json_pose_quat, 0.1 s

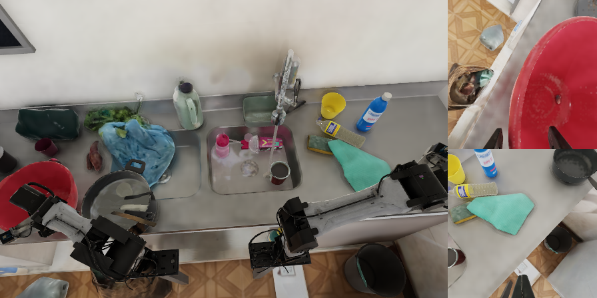R 110 -530 348, 47 -46 -76, -70 -71 0, 0. L 131 545 152, 6 63 -78, 80 43 41, 43. Camera -129 -40 988, 51 -2 -86, -7 -100 -2
{"right": {"position": [0.110, -0.530, 0.348], "rotation": [0.131, 0.867, -0.356, 0.324], "gripper": 0.000}, "left": {"position": [0.131, 0.545, 0.152], "rotation": [0.124, -0.432, -0.838, -0.311], "gripper": 0.043}}

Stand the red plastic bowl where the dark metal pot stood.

{"right": {"rotation": [0.132, 0.867, -0.356, 0.323]}, "left": {"position": [0.126, 0.518, 0.219], "rotation": [0.126, -0.426, -0.839, -0.313], "gripper": 0.044}}
